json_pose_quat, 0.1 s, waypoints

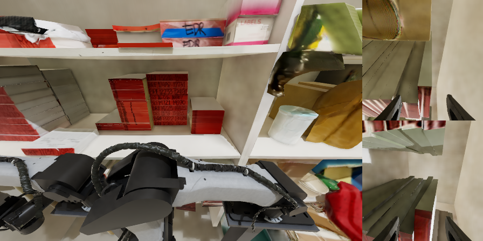R 117 67 239, 96 12 -25, 25 1 97, 60. L 147 501 285, 97 -22 -10, 10 -1 99, 60. Camera -138 -12 763, 87 4 -49, 5 -100 0
{"right": {"position": [0.117, 0.067, 0.239], "rotation": [0.400, 0.530, 0.588, 0.462], "gripper": 0.060}, "left": {"position": [0.147, 0.501, 0.285], "rotation": [0.526, 0.577, 0.468, 0.414], "gripper": 0.060}}

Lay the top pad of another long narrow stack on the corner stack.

{"right": {"position": [0.140, 0.061, 0.231], "rotation": [0.428, 0.526, 0.582, 0.447], "gripper": 0.046}, "left": {"position": [0.170, 0.498, 0.284], "rotation": [0.535, 0.577, 0.455, 0.418], "gripper": 0.043}}
